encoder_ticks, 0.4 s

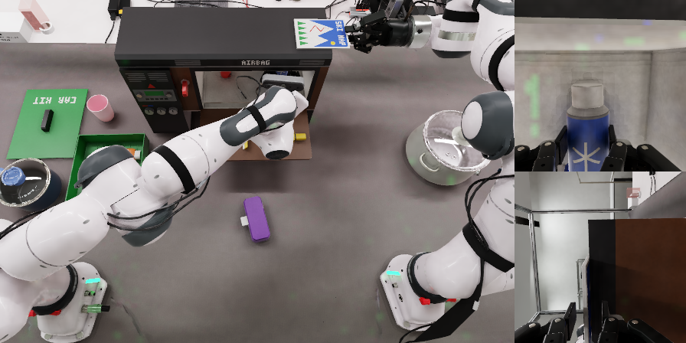R joints 9 30 -18 -95 92 79 -34, 648 -300 394, -4 100 -1, 0 -1 -100, 32. L joints -69 64 29 -60 89 139 -129, 667 -127 245, 99 -10 -7, -10 -99 0, 45. Camera -57 0 1049, 39 -4 -92, -3 -100 3
2152,2387,1841,962,3092,2942,1660,32,1260,2778,2379,1366,3066,3624,585,45

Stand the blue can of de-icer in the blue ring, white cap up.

2167,2369,1845,936,3110,2971,1654,32,1248,2801,2397,1376,3091,3607,546,26
